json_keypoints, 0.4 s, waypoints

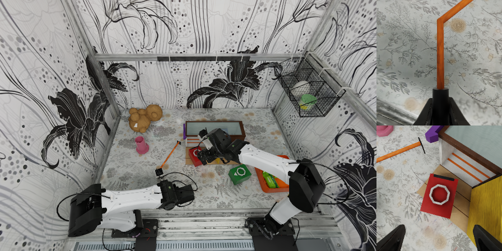R 309 -25 147, 45 38 -81, 60 -80 -5, 88. L 140 179 83, 51 20 -84, 36 -93 -1, 17. Camera -146 69 908, 64 -1 -77, -2 -100 0
{"right": {"points": [255.0, -70.4, 243.8, 276.4, 18.7, 149.3, 340.9, -67.9, 144.1]}, "left": {"points": [79.3, 154.1, 183.4, 146.8, 161.5, 82.8, 133.7, 195.6, 83.2]}}

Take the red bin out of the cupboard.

{"right": {"points": [295.3, -11.2, 202.1, 330.0, 62.1, 98.2, 371.2, -38.7, 98.0]}, "left": {"points": [79.0, 154.7, 179.7, 143.6, 169.6, 79.1, 136.5, 188.3, 79.3]}}
